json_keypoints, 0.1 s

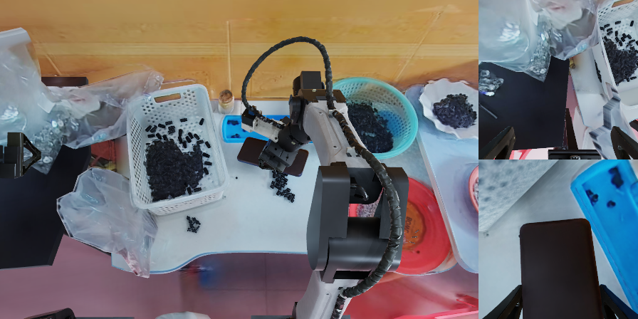R 394 -178 72, 13 37 -92, 88 -46 -6, 77. L 273 272 297, 45 0 -89, -2 -100 -1, 93. Camera 40 -101 728, 46 0 -89, -1 -100 0
{"right": {"points": [377.8, -221.9, 182.5, 350.9, -155.4, 74.9, 436.3, -200.2, 69.2]}, "left": {"points": [218.7, 271.7, 403.9, 271.8, 215.3, 296.2, 273.8, 328.5, 297.5]}}

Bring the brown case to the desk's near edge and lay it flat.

{"right": {"points": [332.2, -229.5, 201.2, 328.5, -172.6, 92.1, 377.8, -196.3, 91.8]}, "left": {"points": [218.6, 271.7, 403.9, 271.7, 215.3, 296.2, 273.8, 328.5, 297.5]}}
